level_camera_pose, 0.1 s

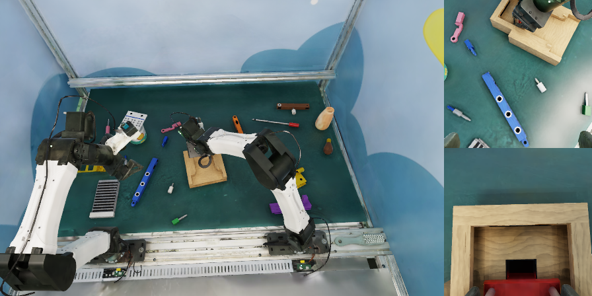R -82 902 571, -12 86 50, 98 1 22, 61. L -278 701 410, 43 81 40, 67 1 -74, 91. Camera 946, 0 84 54, 100 0 0
R479726393488586550598501522061 L430675353543581540567501426091

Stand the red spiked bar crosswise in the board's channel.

R479717392485584553598504522061
